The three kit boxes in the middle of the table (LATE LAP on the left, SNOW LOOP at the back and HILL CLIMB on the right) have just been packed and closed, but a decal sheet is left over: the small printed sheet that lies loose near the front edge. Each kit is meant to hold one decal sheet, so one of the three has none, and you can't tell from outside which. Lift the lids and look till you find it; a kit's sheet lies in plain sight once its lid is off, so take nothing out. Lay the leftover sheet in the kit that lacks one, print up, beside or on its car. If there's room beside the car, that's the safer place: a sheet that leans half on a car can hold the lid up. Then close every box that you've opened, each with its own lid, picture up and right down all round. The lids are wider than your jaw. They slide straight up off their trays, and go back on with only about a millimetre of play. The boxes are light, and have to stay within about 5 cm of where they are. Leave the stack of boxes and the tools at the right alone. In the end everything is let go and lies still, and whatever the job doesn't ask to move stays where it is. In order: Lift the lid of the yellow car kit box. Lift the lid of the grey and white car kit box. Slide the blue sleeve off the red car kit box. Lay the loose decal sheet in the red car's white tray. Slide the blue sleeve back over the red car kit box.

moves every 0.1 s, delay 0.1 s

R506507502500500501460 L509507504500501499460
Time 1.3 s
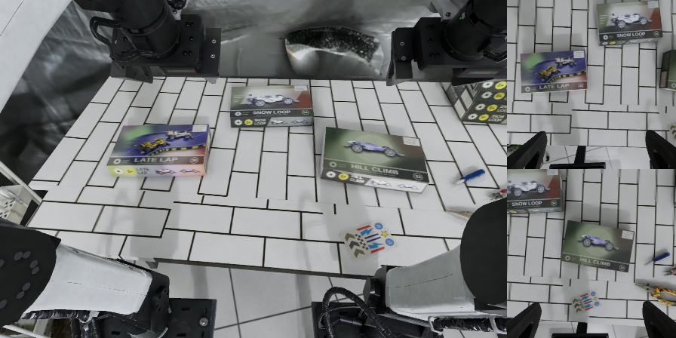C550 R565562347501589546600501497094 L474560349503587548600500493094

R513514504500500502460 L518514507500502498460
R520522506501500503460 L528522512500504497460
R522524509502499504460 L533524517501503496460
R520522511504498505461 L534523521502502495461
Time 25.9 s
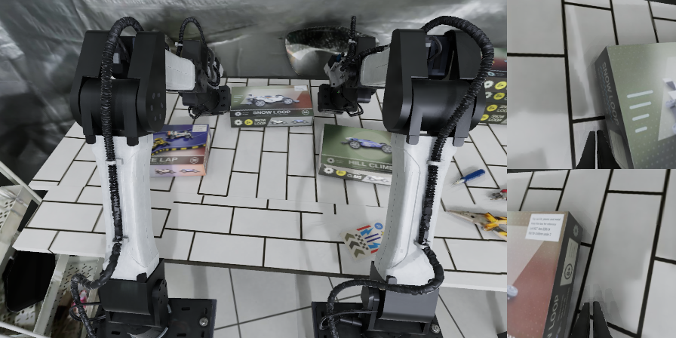C550 R548630416469577556595525518004 L479630417529578556596477482003

R501500502 L498499501
L498500500
L498499501
R498500503500501500531 L499500501500500500531
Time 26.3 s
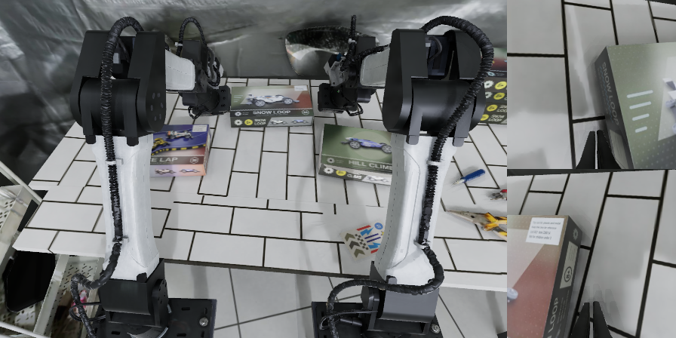C550 R548629417469576557595525518004 L479630417529578556596478482003

R494500505500501500531 L501499501500500500531
R492500507500500500517 L501499501500500500517
R492498508 L502499501
R486494507501498502500 L510498500500502499500
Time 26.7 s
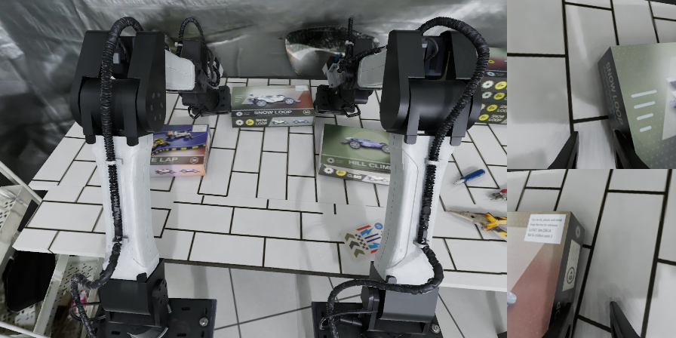C550 R547631417471577556596524517034 L479630417529578556596478482033

R479492504501496504500 L517497498500504497500
R471491502501493506500 L523496497500507495500
R465490500500491507500 L529495496500508494500
R464490500500491508500 L531494495500509493500
R460490499500490509500 L535494495500510492500
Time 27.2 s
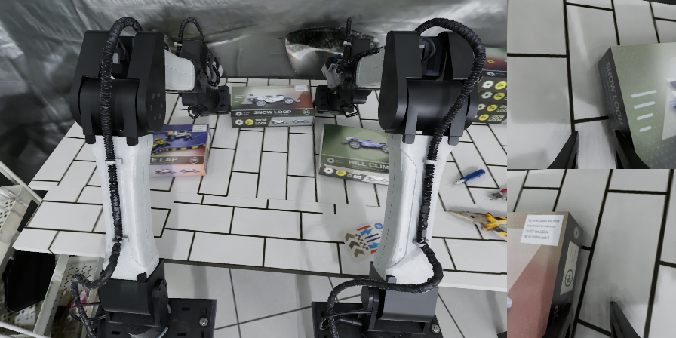C550 R547631417471578556596524516034 L479630417528578556596478482033

R457489498500489510500 L539493494500511492500
R457481500502489510500 L539485496502511491500
R458473502504489509500 L539477498504511491500
R457474502504489509500 L539477498504511491500
R458474502504489509500 L538477498504511491500
R458474502504489509500 L538478498504511491500
R458474502504489509500 L539478498504511491500
R458474501504489509500 L539478498503511491500
R458475501503489509500 L539478498503511491500
R458475501503489509500 L539478498503511491500
R458475501503489509500 L539478498503511491500
R458475501504489509500 L539478498503511491500
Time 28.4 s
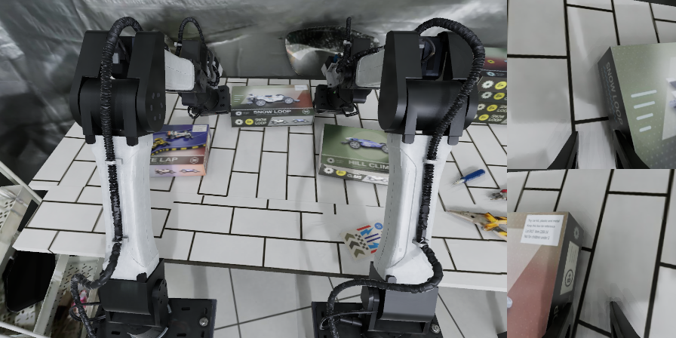C550 R547631417471578556596524516034 L479630418528578556596478482033

R458475501504489509500 L539478498503511491500
R458471499503489509500 L539471496503511491500
R458467496502489509500 L538465495503511492500
R458463496502489509500 L538462495503511492500
R458460496503489510500 L538458495503511491500
R458453497503489510500 L538452495503511491500
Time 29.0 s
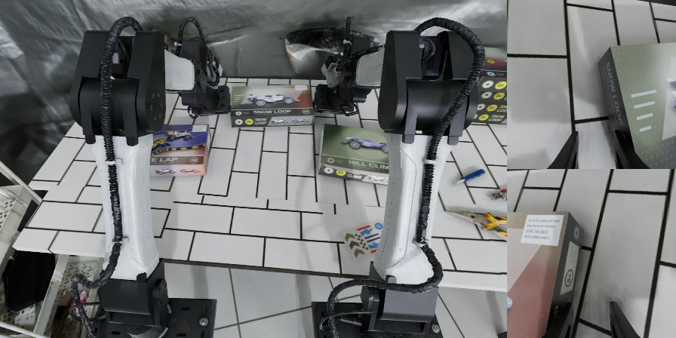C550 R547631417471578555596524516034 L479630417528578556596478482033

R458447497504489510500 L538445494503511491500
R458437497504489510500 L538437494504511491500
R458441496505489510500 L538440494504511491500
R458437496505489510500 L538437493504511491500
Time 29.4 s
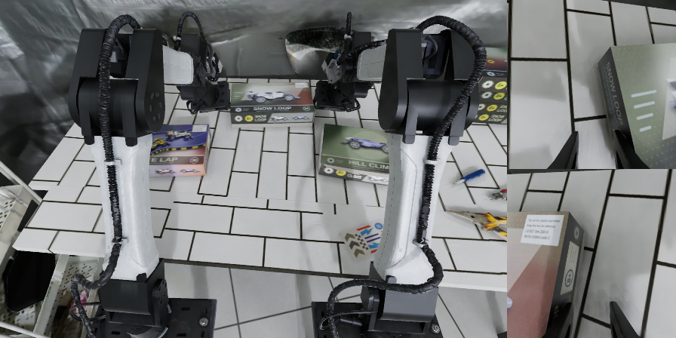C550 R547628417471579554596524516034 L479626418528579555596478483033

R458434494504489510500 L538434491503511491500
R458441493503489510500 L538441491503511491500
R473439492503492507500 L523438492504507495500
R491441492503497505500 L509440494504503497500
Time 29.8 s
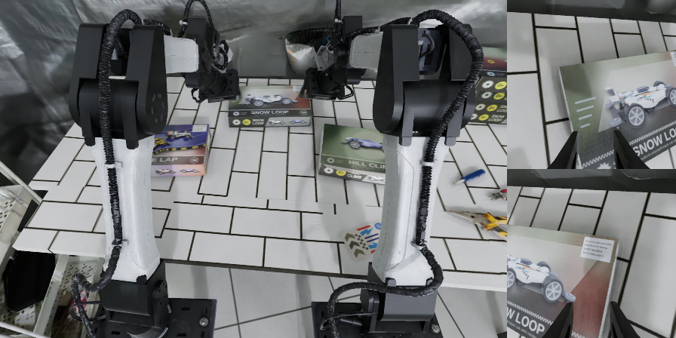C550 R536619417462577552593529524034 L488618417538577552593472474033

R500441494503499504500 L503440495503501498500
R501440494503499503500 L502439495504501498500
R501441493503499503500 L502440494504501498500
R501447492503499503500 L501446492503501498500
